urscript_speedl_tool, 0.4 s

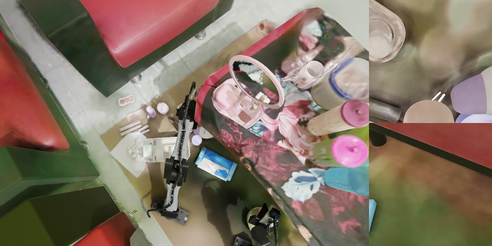R 353 996 -148, 35 53 77, 91 -1 -41, 0. L 31 1132 258, 10 99 6, 93 -7 -36, 37. Camera 1222, 0 97 22, 100 0 0

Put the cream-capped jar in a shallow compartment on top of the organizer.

speedl(in_tool([0.000, 0.000, 0.000, 0.00, 0.00, 0.00]), a=5) # right
rq_move(254) # right
speedl(in_tool([-0.140, -0.028, -0.208, -0.09, -0.04, 1.12]), a=5) # left
rq_move(255) # left
